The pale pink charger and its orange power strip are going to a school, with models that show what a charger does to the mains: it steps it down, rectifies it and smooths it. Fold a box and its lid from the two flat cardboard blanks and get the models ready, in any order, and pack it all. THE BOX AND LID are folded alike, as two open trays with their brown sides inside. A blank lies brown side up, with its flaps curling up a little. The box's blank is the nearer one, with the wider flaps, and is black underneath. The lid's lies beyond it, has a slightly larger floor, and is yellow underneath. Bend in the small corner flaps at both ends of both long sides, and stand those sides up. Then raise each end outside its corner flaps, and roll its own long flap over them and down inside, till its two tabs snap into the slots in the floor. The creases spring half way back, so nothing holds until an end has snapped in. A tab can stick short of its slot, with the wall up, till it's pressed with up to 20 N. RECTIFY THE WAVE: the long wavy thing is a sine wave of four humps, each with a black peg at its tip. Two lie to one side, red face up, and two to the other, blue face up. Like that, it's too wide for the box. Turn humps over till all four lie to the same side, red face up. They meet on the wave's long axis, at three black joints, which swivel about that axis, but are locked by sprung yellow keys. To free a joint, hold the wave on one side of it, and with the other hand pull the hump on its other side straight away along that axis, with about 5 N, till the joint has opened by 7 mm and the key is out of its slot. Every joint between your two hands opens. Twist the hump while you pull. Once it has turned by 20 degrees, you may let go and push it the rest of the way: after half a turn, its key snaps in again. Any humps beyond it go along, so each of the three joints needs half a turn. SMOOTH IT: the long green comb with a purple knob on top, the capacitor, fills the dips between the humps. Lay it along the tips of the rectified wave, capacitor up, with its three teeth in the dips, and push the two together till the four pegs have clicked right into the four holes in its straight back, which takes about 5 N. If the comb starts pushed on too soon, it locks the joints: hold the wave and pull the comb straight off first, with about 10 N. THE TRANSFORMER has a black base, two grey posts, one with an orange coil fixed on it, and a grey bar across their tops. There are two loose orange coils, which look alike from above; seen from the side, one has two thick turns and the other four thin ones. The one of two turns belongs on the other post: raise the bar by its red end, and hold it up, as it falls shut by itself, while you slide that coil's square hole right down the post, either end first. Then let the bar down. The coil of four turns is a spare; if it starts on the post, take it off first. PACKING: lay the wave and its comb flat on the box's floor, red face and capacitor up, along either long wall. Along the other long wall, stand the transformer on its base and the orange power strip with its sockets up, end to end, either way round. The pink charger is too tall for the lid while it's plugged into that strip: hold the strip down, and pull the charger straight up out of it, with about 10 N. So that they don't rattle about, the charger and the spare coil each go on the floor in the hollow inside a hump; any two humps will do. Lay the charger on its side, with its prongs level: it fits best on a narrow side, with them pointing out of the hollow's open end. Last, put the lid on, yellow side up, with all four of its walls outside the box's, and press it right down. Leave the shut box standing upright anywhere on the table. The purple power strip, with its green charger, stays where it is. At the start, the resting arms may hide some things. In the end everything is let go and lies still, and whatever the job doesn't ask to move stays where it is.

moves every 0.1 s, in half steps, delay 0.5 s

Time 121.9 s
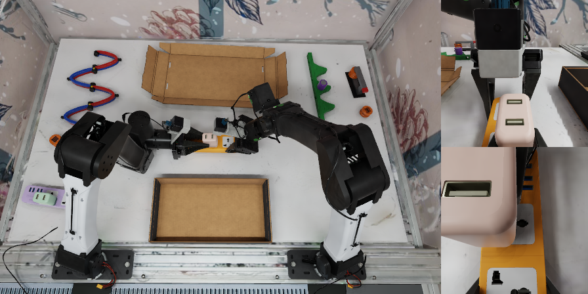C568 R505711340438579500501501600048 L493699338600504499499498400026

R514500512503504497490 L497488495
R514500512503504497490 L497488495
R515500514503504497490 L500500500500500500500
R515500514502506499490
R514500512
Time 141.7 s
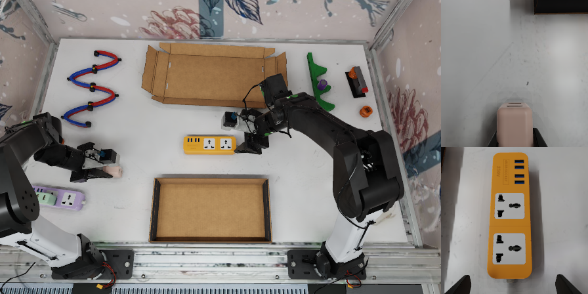C568 R511703340438579499499500600075 L423710317558582499498500400026

R486518490
R484520490
R483522487
R485520488500498502500
R488516489
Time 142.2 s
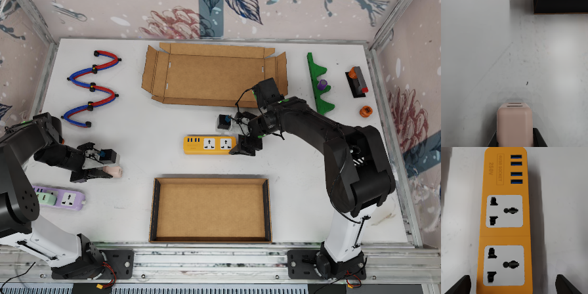C568 R508707340439579500500500600075 L423710317558582499498500400026

R492510490
R494506492
R494506490
R495506488
R495506488
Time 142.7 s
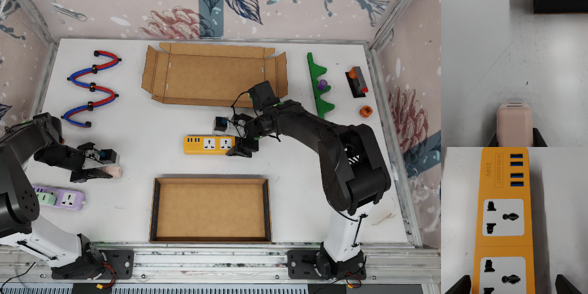C568 R505710340439579500500500600075 L423710317558582499498500400026

R495506486
R495506488
R495506488
R495506486
R495506486
R495506488
R495506486
R495506486
R495506486
R495506486
R495506486
R495504488
R496502493
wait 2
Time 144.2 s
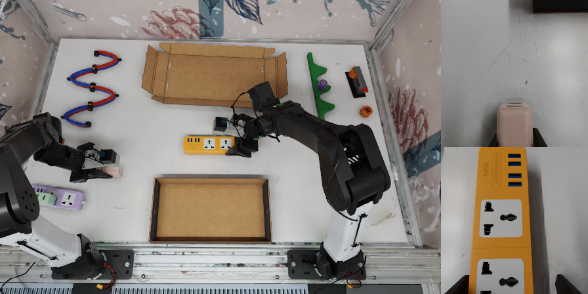C568 R505710340438579501500499600075 L423710317557582498498499400026

hold
hold
R500498500500500500460
R500498500498500500460
R500498500500500500460
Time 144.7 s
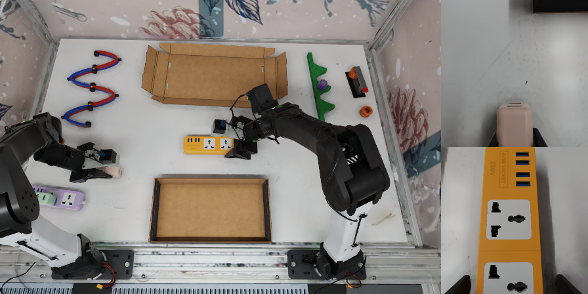C568 R505711339438579500499500600075 L423710317557582498498499400026

R500498500500500500460
R500498500500500500460
R500498500500500500460
R496456501501498504490
R491414502502498507490
R491386504502498507490
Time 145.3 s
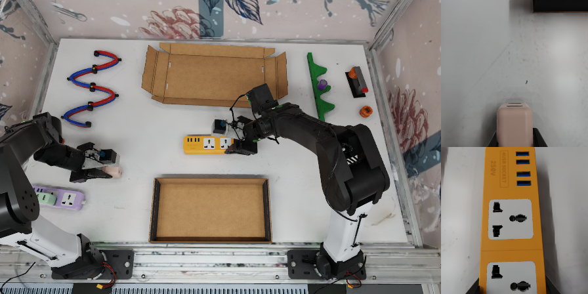C568 R505711339438579500499500600048 L423710317557582498498499400026

R490364506506498508490
R488356507510498511490
R490366499508498508490
R489390477504498507490
R489410456503498505490
R484428432505498505490
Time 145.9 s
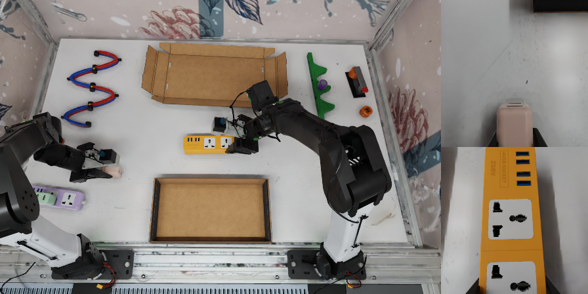C568 R505706338439579498499502600048 L423710317557582498498499400026

R482442417506498508490
R485456428509498506490
R485462438511500507490
R483464446513502507490
R483468436513502507490
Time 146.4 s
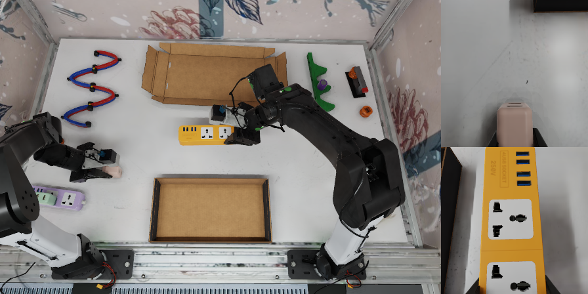C568 R503689336438578499498500600048 L423710317557582499498500400026

R481466431513500507490
R478464432515500508490
R478464434514502510490
R477466436514502510490
R475468436514502512490
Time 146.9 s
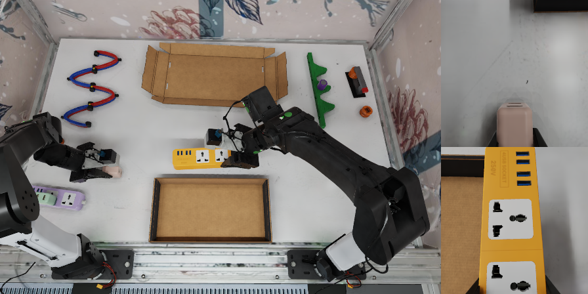C568 R501687318438578495495502600048 L423710317557582499498500400026

R476470448514502512490
R475480461513502514490
R474490471515502514490
R476514488513502514490
R477528502511502513490
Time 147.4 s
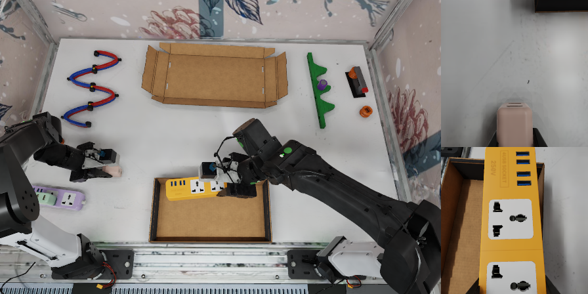C568 R498687299438578493490501600048 L423710318557582499498500400026

R478532521513504514490
R475534527515504514490
R479536526514504512490
R481530524512504511490
R481518524512502511490
